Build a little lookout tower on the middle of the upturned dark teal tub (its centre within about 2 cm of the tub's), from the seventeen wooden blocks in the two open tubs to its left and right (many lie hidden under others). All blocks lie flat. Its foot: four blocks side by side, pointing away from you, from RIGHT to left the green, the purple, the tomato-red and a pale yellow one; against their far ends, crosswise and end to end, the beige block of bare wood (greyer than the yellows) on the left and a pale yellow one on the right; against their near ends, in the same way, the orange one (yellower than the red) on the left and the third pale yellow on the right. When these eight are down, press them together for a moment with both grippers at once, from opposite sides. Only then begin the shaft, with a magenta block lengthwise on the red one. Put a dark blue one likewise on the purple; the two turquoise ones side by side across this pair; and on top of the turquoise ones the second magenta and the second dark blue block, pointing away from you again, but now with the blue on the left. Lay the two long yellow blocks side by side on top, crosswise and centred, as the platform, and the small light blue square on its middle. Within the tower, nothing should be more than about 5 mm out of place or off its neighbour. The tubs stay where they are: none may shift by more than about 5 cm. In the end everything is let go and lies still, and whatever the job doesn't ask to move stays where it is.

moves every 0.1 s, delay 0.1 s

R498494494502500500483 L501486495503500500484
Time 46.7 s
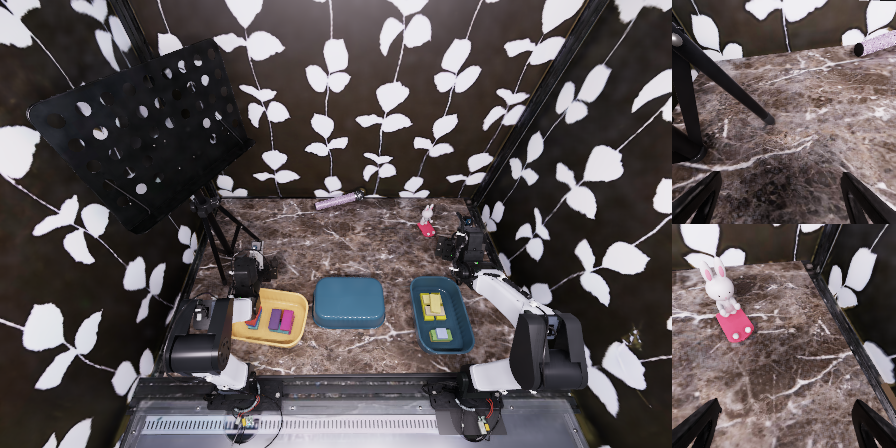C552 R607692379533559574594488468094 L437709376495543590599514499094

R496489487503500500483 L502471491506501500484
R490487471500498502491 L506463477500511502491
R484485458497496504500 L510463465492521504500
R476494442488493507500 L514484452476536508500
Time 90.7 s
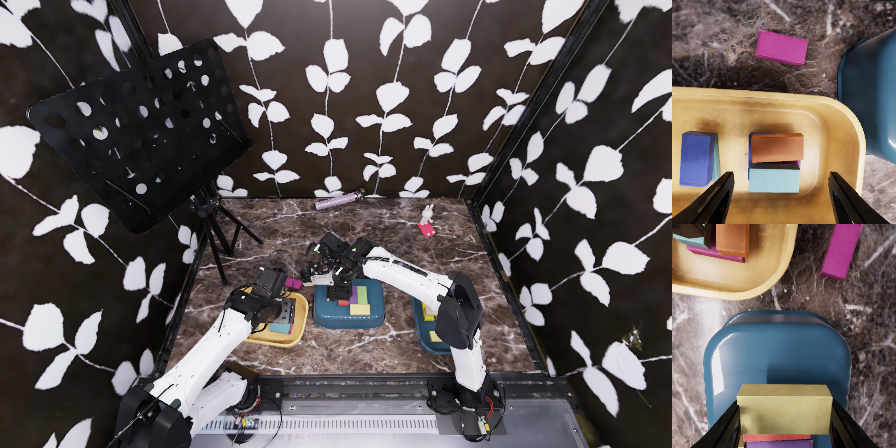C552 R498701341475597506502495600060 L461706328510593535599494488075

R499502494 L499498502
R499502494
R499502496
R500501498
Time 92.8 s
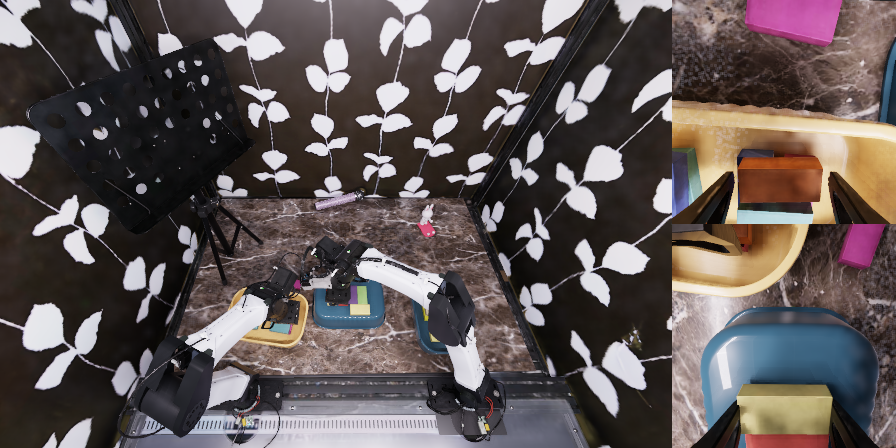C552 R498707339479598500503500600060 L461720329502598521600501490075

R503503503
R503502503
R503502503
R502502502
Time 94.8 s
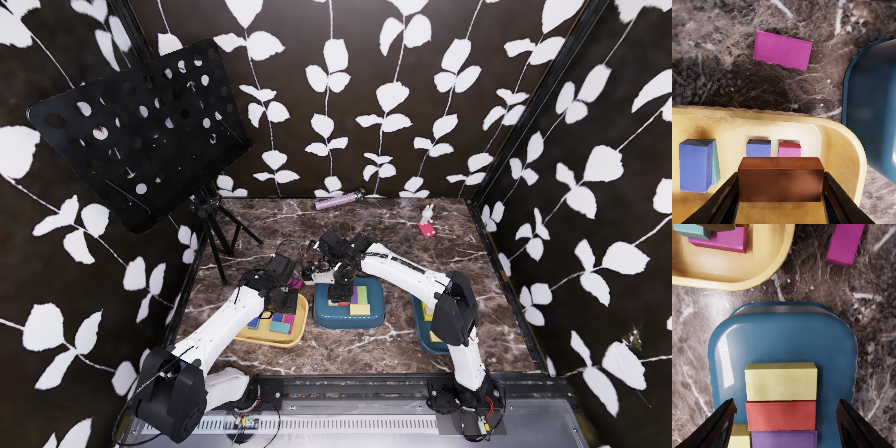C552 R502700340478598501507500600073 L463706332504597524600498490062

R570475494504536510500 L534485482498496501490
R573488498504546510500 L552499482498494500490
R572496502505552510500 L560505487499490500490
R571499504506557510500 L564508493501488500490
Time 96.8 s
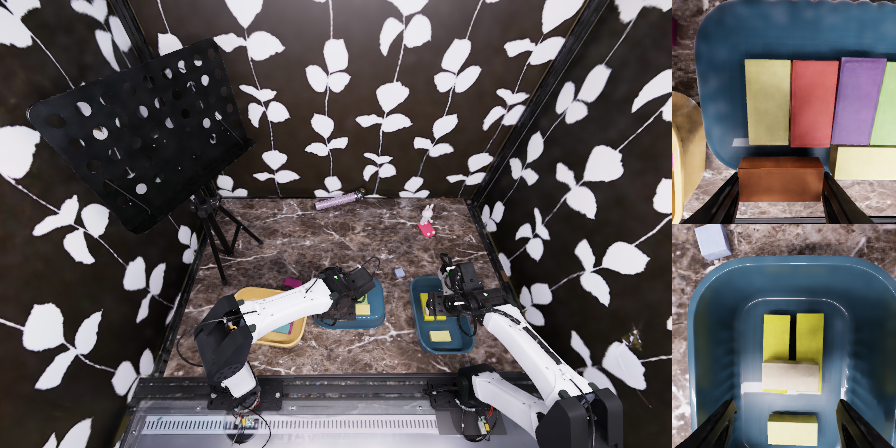C552 R584706332497594535600504499073 L503706325500598520600500499061

R502497503
R501498502
hold
hold
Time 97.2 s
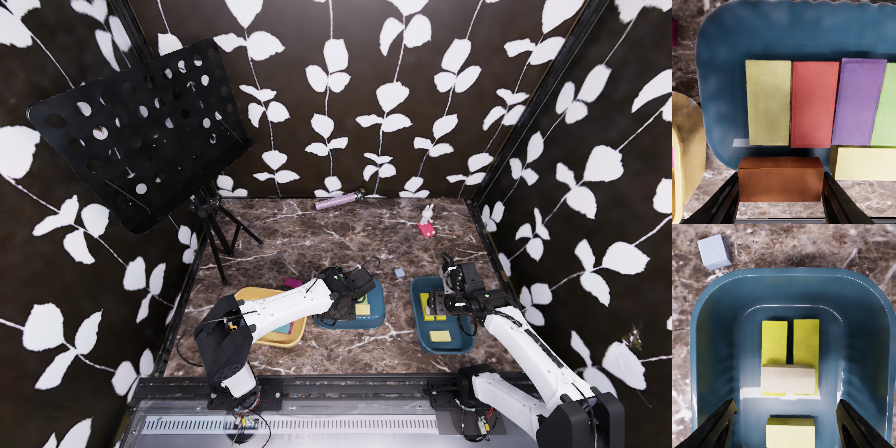C552 R584705333498592538600503498073 L503706325500598520600500499061

hold
hold
R500507500 L500501501499500499490
R500513500 L500502503498500498490
R500525500493500499500 L501503505
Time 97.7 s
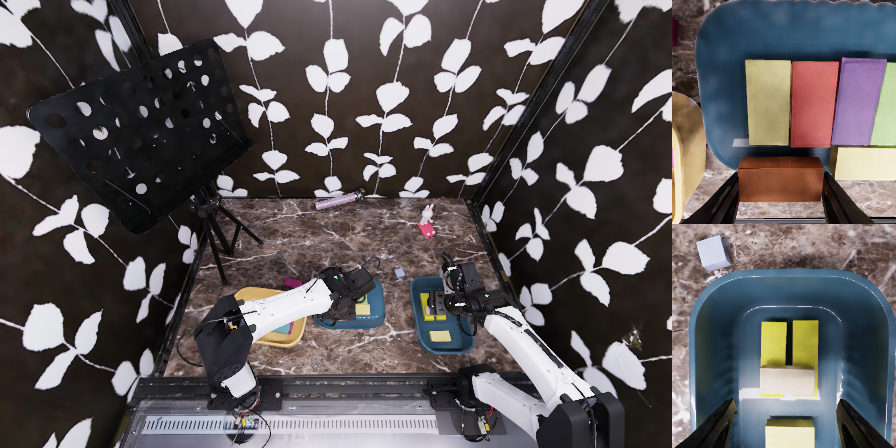C552 R584706333498592538600503498073 L503706325500598520600500499061

R500533501488500498500 L502504506
R499533503486500498500 L502504506
R500529501488500498500 L502503507
R500518501493500499500 L502502505
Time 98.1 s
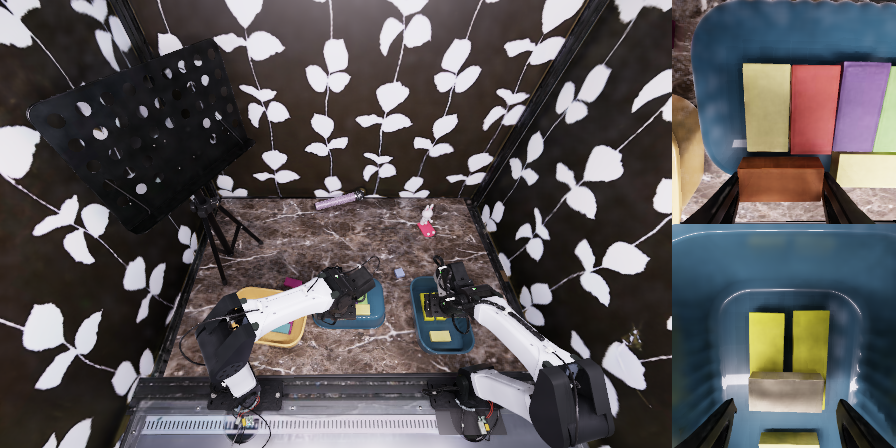C552 R585716333500597526600501498073 L503707326500598520600500499061

R500512501495500500500 L502501504
R500507500497500500500 L502501503
R500504499 L502501502
R499502499 L501501502
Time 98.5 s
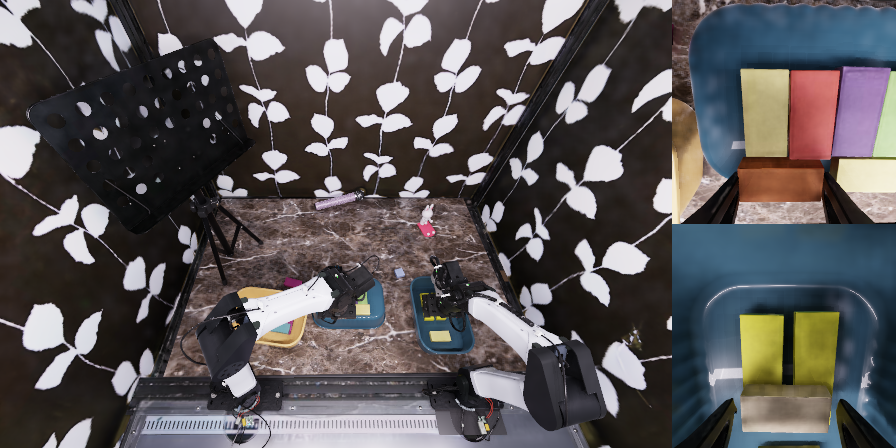C552 R585720333501598522600500497073 L503707327500598520600500499061

R499502498 L501501502
R500502498 L501501502
R500502498
R500502498
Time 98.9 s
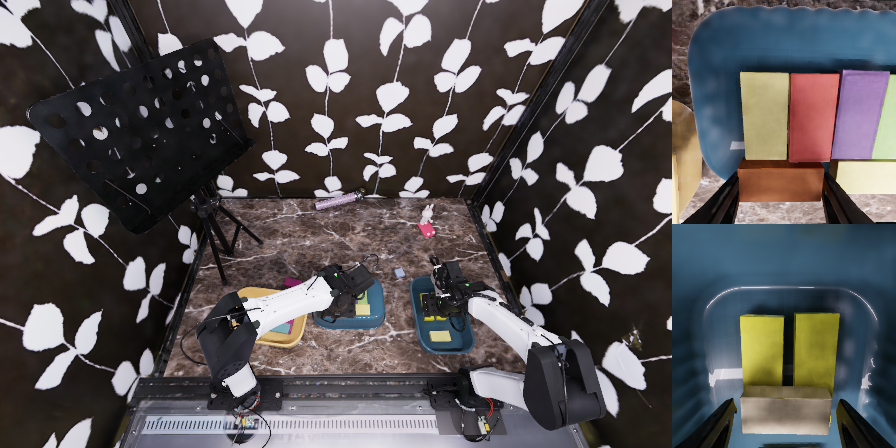C552 R585720333501598522600500497073 L504707327501598519600499499061

hold
hold
hold
hold
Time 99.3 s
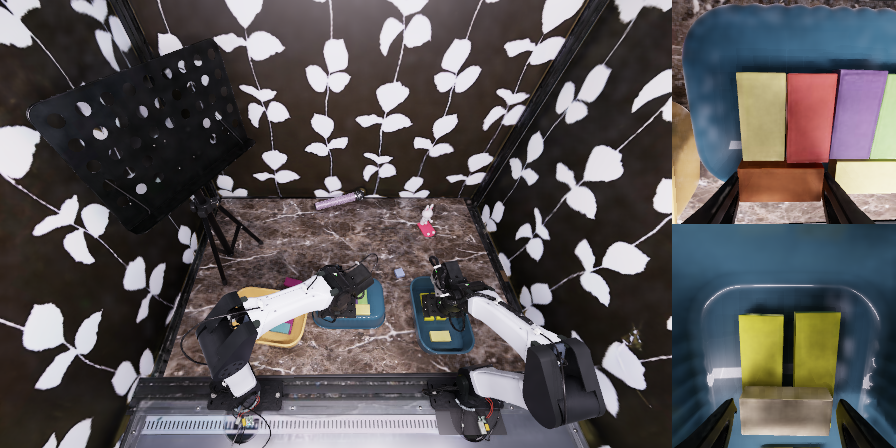C552 R585720333501598521600500497073 L504707327502598518600498498061

R499500499499500500479 L500499500501500500514
R499499499499500500479 L500499500501500500505
R499499499499500500487
R499499499500500500492 L500500500500500500495
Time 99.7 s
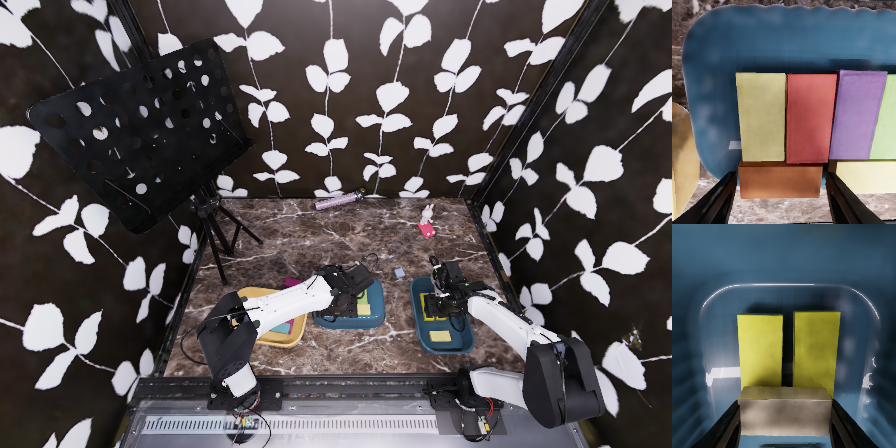C552 R585720333501598521600499497060 L504707327502598518600498498070

R499491500500500501492 L499492500
R499482500501500501492 L499485500
R499463501 L496469500502503499500
R499447502502500500490 L492457499502505499500
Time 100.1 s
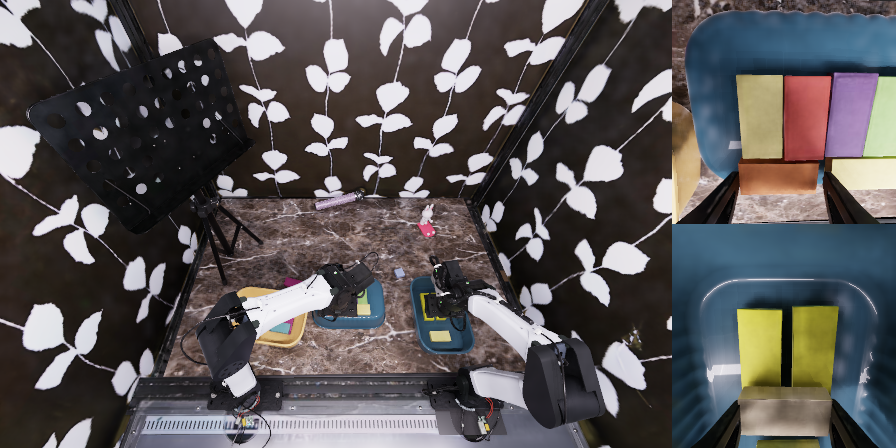C552 R585718332501598519600499497060 L505705328503598519600498498066

R491443504 L474460498503513499484
R484449503 L459466497503520498484
R465472504498500500490 L438481496502535501492
R451489508 L428494493501548505500
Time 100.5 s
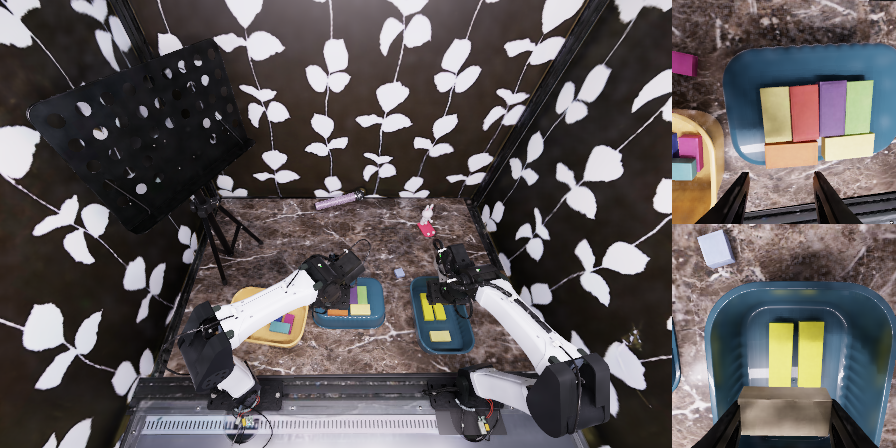C552 R580701337499597524600501499060 L498694330509597523599494487050

R436501516498502500490 L425504493500561507500
R429502524501505500490 L426508492499570507500
R425498531504506501490 L432508492498571505500
R422496535506507502490 L435508490497571503500
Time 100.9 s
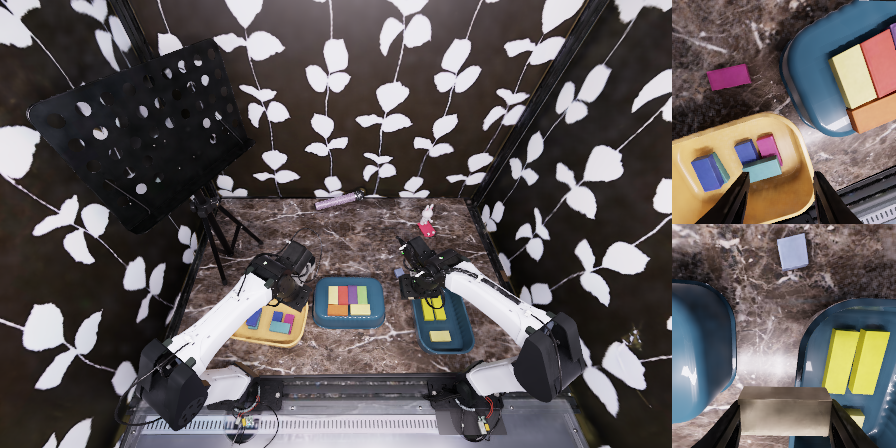C552 R559701340499599517600500504060 L472694331511598519585501447050

R421496537506507503490 L443505489498562501500
R421497537506506502490 L452503487499554499500
R423500531505506501490 L469502487499542497500
R426503525503505500490 L487501487499532496500
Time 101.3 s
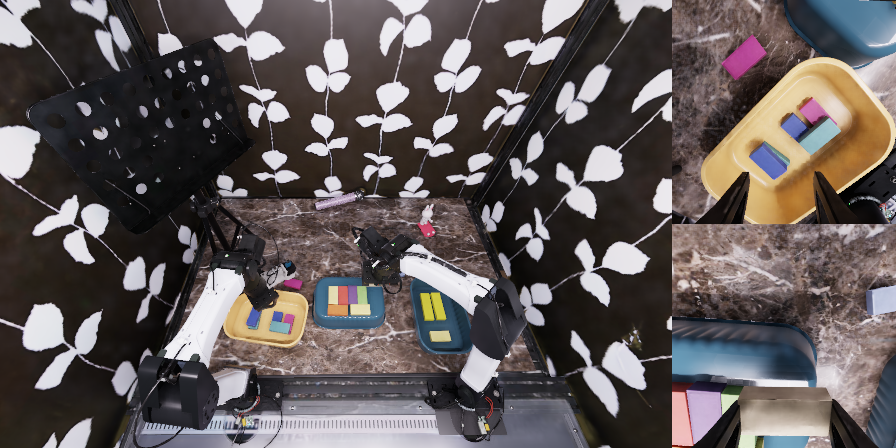C552 R531701352496598520600503502060 L451695332513598511554502416050

R440508512501504498490 L500501489499522496500
R453511503500504496490 L506501492498514496500
R473511497499504495490 L506500494498507496500
R484508496500504495490 L506500494498504496500
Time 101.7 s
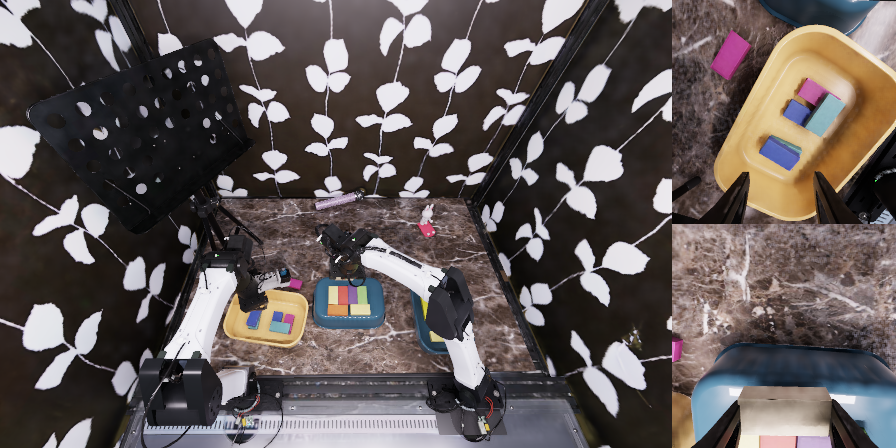C552 R509704357495598521600505501060 L448695330515598509535503406050

R495504499501503496490 L506499495499502496500
R500501501502502497490 L506499495499501496500
R502500502502502497490 L505499496499500496500
R501500503502501498490 L504500496
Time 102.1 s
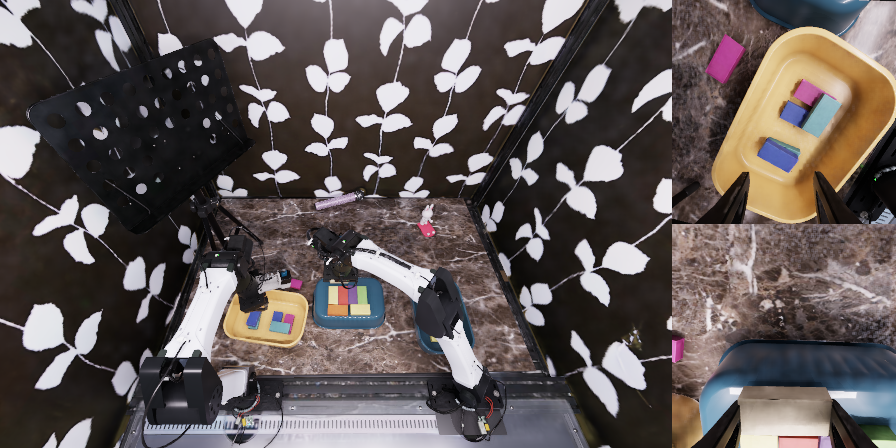C552 R506706355498598519600502499060 L449695330517598507533501405050

R500500503503501498490 L502500497
R500501503503501498490 L501500498
R500501503
R499501502
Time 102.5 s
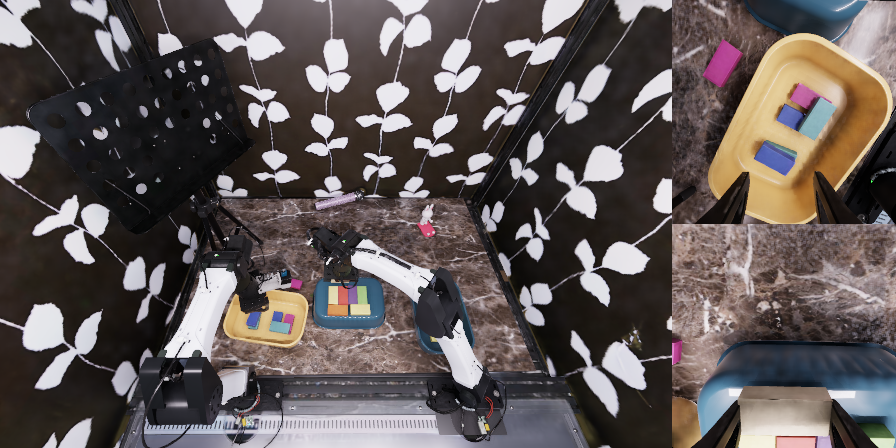C552 R507706356499598520600501498060 L450695329520598507533500405050

hold
hold
hold
hold
